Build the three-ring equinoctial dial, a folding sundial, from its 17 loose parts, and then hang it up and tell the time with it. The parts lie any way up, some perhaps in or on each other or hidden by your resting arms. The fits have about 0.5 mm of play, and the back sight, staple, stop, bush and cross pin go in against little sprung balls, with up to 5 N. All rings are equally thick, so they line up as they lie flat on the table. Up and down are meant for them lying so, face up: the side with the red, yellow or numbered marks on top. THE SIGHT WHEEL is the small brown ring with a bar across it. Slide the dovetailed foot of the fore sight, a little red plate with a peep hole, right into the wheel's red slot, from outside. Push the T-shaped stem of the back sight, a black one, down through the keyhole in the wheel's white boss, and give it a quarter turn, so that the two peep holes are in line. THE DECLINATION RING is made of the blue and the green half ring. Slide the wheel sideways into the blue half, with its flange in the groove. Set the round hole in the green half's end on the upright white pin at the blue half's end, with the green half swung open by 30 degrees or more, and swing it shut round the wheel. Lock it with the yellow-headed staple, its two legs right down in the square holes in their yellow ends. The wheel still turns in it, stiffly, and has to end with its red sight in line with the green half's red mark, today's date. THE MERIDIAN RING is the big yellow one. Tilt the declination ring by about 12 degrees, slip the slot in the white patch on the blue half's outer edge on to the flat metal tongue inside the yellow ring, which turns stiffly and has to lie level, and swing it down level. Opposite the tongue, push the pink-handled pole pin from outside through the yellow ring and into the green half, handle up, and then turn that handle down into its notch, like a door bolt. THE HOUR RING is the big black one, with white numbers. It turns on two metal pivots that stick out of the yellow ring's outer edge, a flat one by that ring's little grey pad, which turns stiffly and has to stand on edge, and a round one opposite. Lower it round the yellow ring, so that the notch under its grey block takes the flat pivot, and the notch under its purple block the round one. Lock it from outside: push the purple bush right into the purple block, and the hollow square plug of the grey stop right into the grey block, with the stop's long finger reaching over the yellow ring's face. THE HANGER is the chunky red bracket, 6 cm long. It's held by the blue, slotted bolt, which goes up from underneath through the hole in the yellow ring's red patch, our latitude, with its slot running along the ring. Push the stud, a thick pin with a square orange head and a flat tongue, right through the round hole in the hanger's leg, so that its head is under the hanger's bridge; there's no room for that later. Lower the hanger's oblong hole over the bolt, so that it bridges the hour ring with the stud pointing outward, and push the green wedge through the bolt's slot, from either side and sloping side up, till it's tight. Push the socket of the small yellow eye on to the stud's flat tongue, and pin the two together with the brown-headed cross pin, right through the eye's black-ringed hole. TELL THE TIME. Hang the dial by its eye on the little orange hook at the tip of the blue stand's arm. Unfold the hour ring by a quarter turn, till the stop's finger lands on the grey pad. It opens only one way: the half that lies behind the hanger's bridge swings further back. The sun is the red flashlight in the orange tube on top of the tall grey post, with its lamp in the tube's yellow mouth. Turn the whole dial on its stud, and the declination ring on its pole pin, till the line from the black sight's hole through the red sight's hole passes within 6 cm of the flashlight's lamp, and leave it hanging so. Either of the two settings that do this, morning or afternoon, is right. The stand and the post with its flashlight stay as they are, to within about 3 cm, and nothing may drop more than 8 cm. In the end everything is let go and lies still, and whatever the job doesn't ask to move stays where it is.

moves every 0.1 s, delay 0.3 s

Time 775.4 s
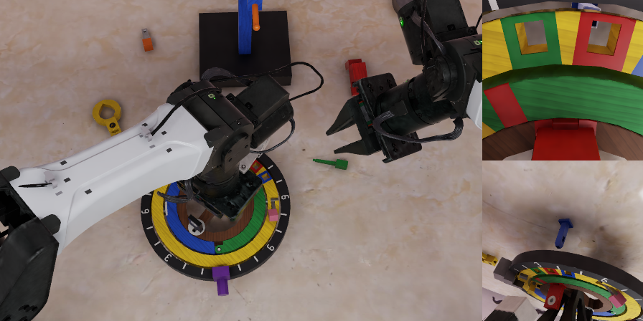C567 R531672328443582503536528411024 L493695314499600500580500440012

L499493498
L499493498
L499494498
L499495498
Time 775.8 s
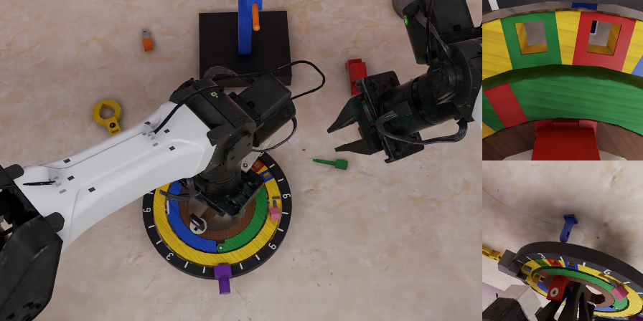C567 R531671328443582505536530412024 L494695314499600499580500440012

L500496499
L500496500
L500497501
L500497501
